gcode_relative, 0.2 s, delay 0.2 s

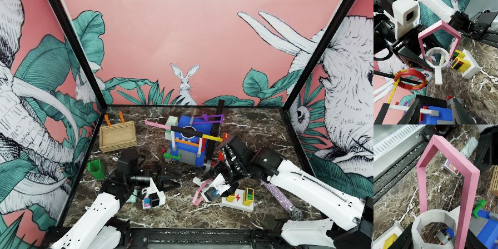R 141 -26 221, -6 61 -79, 69 59 41, 53. L 158 87 228, -1 -99 -13, -44 12 -89, 40. Camera -122 55 888, 63 0 -77, 0 -100 1

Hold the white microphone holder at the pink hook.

T1 G91 G1 X-0.6 Y-0.3 Z-0.7 A0.1 B0.2 C0.2 S42.4
T2 G91 G1 X0.0 Y0.0 Z0.0 A0.0 B0.0 C0.0 S40.1
